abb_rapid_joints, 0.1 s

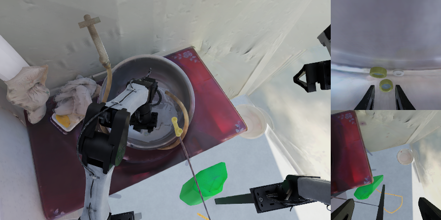R joints -12 77 98 -83 -6 -11, 279 -350 305, 49 1 -87, 1 -100 0, 92. L joints -27 135 95 -65 5 -11, 326 129 -37, -26 3 -97, -26 -96 4, 32. Camera 36 98 771, 42 -7 -91, -17 -98 0
T_ROB_R: MoveAbsJ [-12.2,76.8,98.2,-83.0,-6.4,-11.3], vmax, fine, tool0;
T_ROB_R: g_MoveTo 92.2;
T_ROB_L: MoveAbsJ [-26.7,134.5,95.3,-65.3,5.0,-10.7], vmax, fine, tool0;
T_ROB_L: g_MoveTo 31.7;

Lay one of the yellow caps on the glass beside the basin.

T_ROB_L: MoveAbsJ [-27.1,134.7,94.0,-64.0,5.0,-10.6], vmax, fine, tool0;
T_ROB_L: g_MoveTo 30.9;
